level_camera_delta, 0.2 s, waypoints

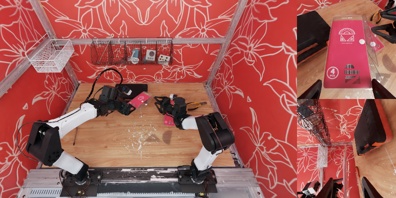R 47 675 590, -71 13 69, 8 99 -10, 48. L -120 667 543, 57 66 50, 74 -15 -65, 80. Camera 848, 0 74 67, 100 0 0

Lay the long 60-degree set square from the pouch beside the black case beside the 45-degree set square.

R493498523499495497489 L500500499500500499459
